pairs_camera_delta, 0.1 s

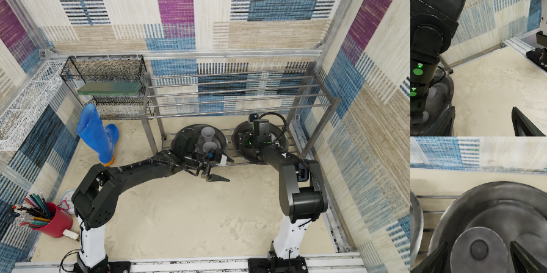R 201 2 990, -7 -19 98, 99 -9 5, 78. L 85 122 788, 95 30 9, -25 89 -38, 68. Camera 885, -1 -63 -78

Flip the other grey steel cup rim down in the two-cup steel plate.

R: position x=+0 y=+0 z=+0 rotation rx=+0.0 ry=+0.0 rz=+0.2 grip=-1 | L: position x=+0 y=+0 z=+0
